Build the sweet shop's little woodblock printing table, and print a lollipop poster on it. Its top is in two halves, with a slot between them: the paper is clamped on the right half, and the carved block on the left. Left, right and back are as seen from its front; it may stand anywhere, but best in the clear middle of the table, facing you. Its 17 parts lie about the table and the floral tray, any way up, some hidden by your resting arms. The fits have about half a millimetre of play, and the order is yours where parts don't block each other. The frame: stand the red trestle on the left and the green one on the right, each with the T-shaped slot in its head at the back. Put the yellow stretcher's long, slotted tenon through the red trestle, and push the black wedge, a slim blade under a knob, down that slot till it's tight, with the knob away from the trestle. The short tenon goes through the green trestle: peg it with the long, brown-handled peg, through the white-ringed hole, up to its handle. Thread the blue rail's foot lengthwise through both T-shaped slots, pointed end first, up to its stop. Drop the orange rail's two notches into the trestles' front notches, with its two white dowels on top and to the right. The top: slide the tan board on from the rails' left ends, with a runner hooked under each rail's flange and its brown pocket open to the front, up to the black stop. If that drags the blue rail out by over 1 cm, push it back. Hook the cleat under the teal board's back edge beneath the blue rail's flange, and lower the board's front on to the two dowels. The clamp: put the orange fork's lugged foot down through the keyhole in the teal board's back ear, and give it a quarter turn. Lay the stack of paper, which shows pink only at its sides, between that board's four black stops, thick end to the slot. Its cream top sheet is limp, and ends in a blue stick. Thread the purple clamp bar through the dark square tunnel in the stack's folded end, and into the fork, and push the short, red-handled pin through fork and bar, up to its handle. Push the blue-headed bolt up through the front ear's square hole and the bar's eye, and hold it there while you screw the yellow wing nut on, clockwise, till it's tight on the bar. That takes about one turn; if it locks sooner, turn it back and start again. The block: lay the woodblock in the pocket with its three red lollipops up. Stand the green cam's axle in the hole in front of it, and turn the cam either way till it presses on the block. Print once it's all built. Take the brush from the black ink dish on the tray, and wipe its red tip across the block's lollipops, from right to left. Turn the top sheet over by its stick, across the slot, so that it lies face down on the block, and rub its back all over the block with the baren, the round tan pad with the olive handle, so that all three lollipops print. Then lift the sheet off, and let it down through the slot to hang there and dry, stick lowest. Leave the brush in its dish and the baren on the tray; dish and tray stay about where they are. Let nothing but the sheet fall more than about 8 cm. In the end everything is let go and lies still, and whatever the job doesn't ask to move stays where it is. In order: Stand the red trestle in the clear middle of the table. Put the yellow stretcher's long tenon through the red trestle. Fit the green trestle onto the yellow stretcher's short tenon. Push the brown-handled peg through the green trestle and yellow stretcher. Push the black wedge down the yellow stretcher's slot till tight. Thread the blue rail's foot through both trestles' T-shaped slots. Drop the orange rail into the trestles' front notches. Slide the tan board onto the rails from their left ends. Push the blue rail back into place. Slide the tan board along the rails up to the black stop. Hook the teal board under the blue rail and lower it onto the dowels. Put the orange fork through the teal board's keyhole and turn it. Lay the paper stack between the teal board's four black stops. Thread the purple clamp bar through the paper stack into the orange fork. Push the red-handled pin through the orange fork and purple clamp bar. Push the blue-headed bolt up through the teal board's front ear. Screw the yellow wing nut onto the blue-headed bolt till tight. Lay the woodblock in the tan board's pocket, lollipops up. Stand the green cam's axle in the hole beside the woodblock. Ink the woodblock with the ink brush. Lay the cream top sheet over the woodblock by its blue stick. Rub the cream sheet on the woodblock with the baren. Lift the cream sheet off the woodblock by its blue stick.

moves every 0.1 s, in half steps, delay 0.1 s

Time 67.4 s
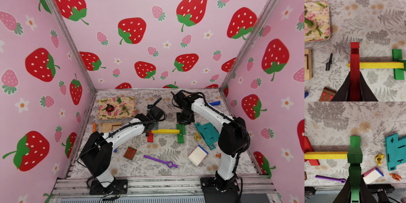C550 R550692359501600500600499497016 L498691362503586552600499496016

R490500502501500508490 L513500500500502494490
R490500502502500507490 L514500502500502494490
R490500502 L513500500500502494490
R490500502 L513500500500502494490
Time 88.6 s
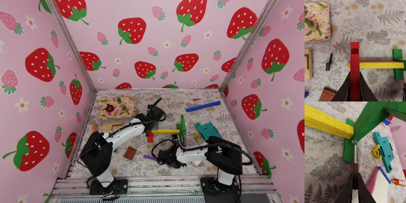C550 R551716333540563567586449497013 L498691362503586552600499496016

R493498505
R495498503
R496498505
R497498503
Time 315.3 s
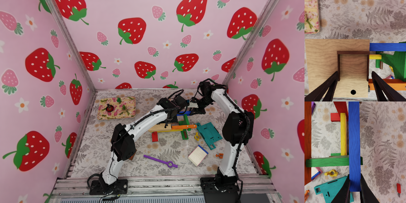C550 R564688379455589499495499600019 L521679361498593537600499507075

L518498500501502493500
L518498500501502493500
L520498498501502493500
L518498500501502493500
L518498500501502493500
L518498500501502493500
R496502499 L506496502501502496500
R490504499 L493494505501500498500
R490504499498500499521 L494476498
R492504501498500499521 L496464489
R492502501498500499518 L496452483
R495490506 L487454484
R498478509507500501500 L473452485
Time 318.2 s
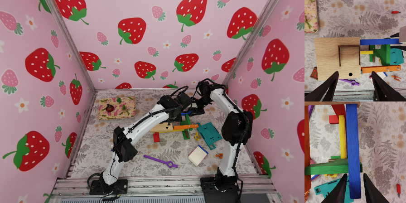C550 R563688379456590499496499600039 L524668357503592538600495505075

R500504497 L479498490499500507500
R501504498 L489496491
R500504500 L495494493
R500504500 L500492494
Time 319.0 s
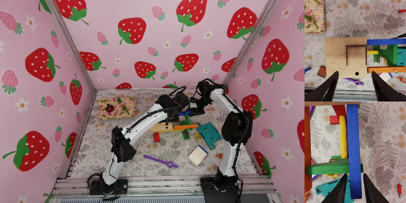C550 R563688379456590498496500600039 L521667356499593538600498506075

L503502500
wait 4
R513482500
R524462502
R536428491509500502461
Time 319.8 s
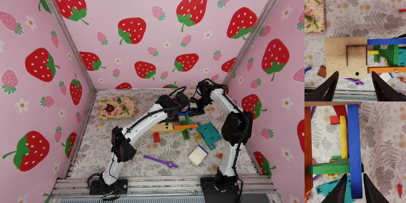C550 R563687378456590497495501600039 L521667356499593537600499506075

R542404481517500501461
R551392449521500502481
R556366430531502503481
R543378440530500505481
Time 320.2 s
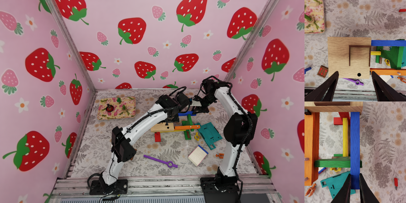C550 R570679375457591501497497600020 L521667356499593537600499506075

R533392433526498509490
R518416429521496515490
R517430418516496519490
R506434434516494519490
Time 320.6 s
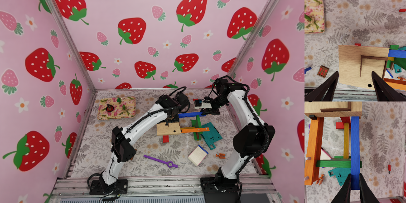C550 R579671365460591509500490599020 L521667356499593537600499506075

R500452432510492522490
R495474425505492525490
R498490412500492528490
R492484428499492523490
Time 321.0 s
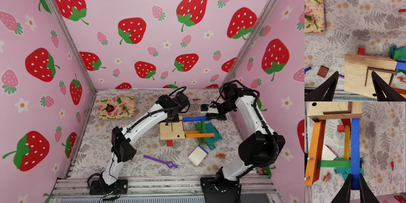C550 R583671357456589510502490599020 L521667356499593538600499506075

R485496430494490526490
R480512434490490531490
R481528426484490534490
R478538424478492539490
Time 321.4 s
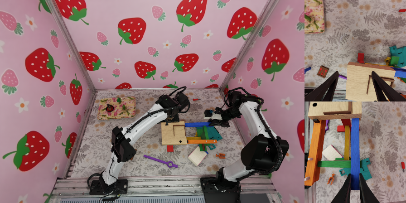C550 R585676350448585506503494600020 L521667356499593538600499506075

R478552427472492539490
R478558429464492533490
R474584431452492535490
R477614431440490534490
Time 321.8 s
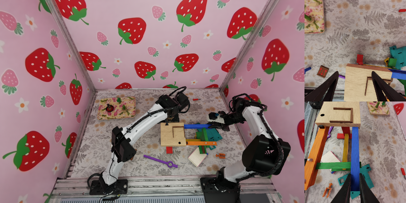C550 R583676349433573512504487599020 L521667356499593537600498506075

R480610431440488525490
R480626452443484518490
R500500500500500500490
R500500500500500500490
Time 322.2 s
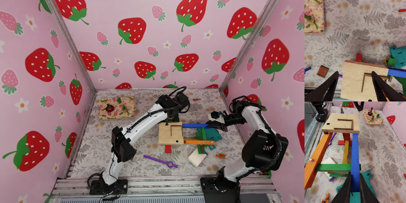C550 R580676351420559511507491599020 L521667356499593537600498506075

R513500485500500484490
R513504482499498486490
R511504483499498486490
R511504483499496486490
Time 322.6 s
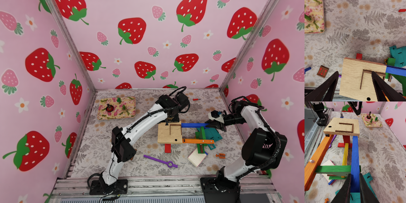C550 R580676351421560511508491599020 L521667356499593537600498506075

R513504485499496486490
R513504485500496487490 L518506476498506496514
R513504485498498487490 L536512452496512492514
R510502485499496489490 L538510451498512490507
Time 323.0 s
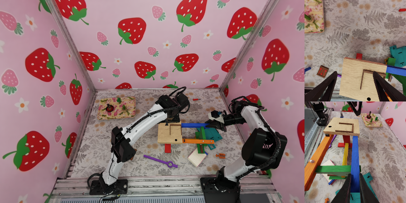C550 R580676351421561511508491599020 L521669354500593536600498504089

R507502485498496490490 L549508447499512486500
R506504487499496492490 L547506456499510486500
R503502490500496494490 L543510458499508489500
R502502491 L534506471501506490500
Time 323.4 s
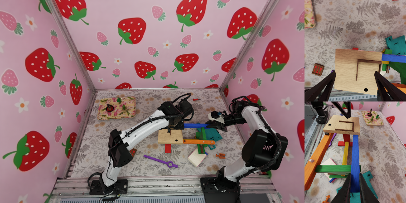C550 R581676350424564511507491599020 L528670345507593535600493496089

R501502493 L528506476499504492500
R500502494 L522504480499504492500
R500502494 L524504478499504492500
R498502496 L522504477501504493500
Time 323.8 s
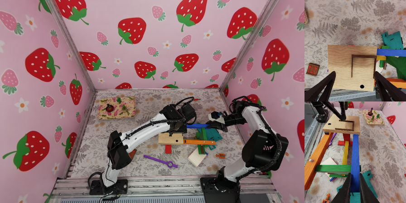C550 R581676350424564511506490599020 L530671342511593534599490494089

L522504480500504494500
L520504483
L519504484500502494500
L519506484
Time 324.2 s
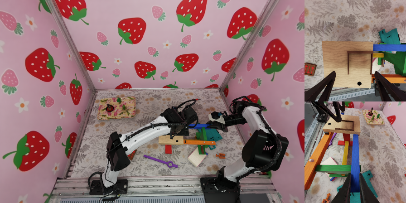C550 R582676349424564511506490599020 L533671339514593534599488492089

L514504486
L512502492
L508500496
L505502497
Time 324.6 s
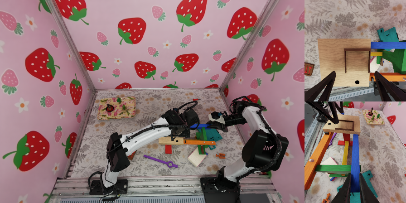C550 R582676349424564511506490599020 L534672337515593534599487491089

L505502497
L505502497
L504502498
L504502498
hold
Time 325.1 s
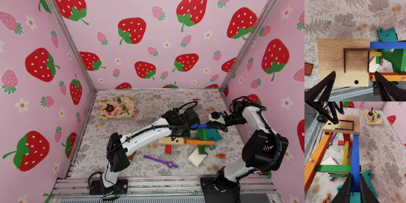C550 R582676349424564511506490599020 L535672337515593534599487492089

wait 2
L504510498
L508516499
L508520499
L509522502
L507524504502502501500
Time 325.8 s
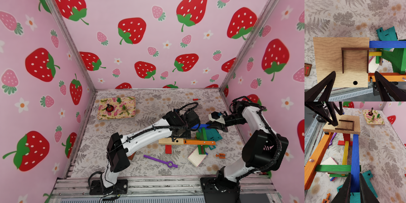C550 R582676349424564511506490599020 L536673337516593534599486491089

L506520502
L506520505
L505516509
L502514510
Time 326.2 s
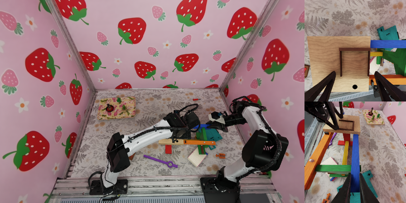C550 R582676349424564511506490599020 L536676337516593534599486491089

L501510508
L499506507
L499506507
L498506506
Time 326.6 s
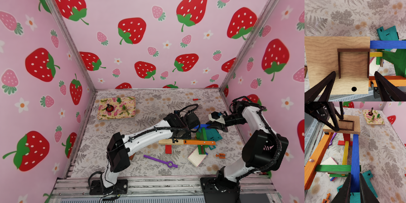C550 R582676349424564511506490599020 L537676337517592534599486491089

L496506507
L498506506
L497506503
L499506502
L499506502
L499504502
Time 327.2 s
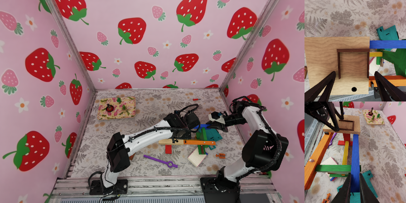C550 R582676349424564511506490599020 L537677337517592534598486490089

L499504502
L499504502
L499504502
L499504502
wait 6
L500502500499498502461
L500502500499498502461
L502502501500498500480
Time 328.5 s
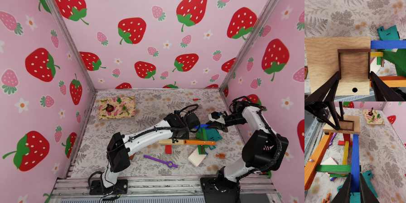C550 R582676349424564511506491599020 L536677337516592535599487490067

L503502500498498499483
L503502500498498499483
L503502500498500499483
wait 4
R503496497500500497490 L503496500
R505492494 L503490503501500498490
R506488492500500494490 L503484503
R508486491501500493490 L503480503503502497490
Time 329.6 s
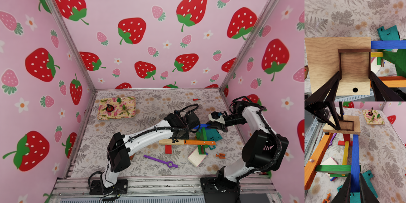C550 R582676349424564511506491599020 L537677337516593534599487490067

R509482486501498493490 L503476503504502495490
R510478485501498490490 L503472503505502494490
R510478485501498490490 L503472503507502495490
R509478486502498491490 L505472504507502495490
